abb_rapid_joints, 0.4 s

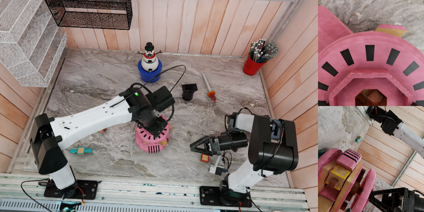R joints -7 99 41 -89 -70 94, 153 -165 130, -15 97 -18, -48 9 87, 39. L joints -55 102 92 -67 -5 -20, 227 -5 153, 19 -14 -97, -58 -81 0, 69. Camera -91 -30 853, 50 1 -86, 4 -100 2
T_ROB_R: MoveAbsJ [-7.5,98.9,41.2,-89.3,-70.5,93.7], vmax, fine, tool0;
T_ROB_R: g_MoveTo 39.3;
T_ROB_L: MoveAbsJ [-55.5,102.1,92.4,-66.9,-4.6,-19.5], vmax, fine, tool0;
T_ROB_L: g_MoveTo 69.3;

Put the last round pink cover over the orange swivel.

T_ROB_R: g_MoveTo 38.5;
T_ROB_L: MoveAbsJ [-56.0,102.0,91.6,-66.5,-4.5,-20.0], vmax, fine, tool0;
T_ROB_L: g_MoveTo 56.4;
